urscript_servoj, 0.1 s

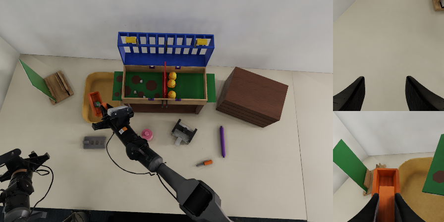R joints 53 132 -104 49 -13 -13, 428 219 187, 69 66 -28, 47 -71 -51, 16. L joints 41 73 -30 -2 13 13, 230 496 134, 49 42 -77, 54 -84 -11, 43. Camera 195 -3 1002, 28 -2 -96, 5 -100 3
servoj([0.9214, 2.3058, -1.8161, 0.8577, -0.2256, -0.2355]) # right
rq_move(215) # right
servoj([0.7203, 1.2682, -0.5249, -0.0310, 0.2228, 0.2281]) # left
rq_move(144) # left

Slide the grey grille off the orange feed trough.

servoj([0.9562, 2.4296, -1.9208, 0.9247, -0.3284, -0.2232]) # right
rq_move(255) # right
servoj([0.8383, 1.2248, -0.6191, -0.1050, 0.3848, 0.3239]) # left
rq_move(141) # left
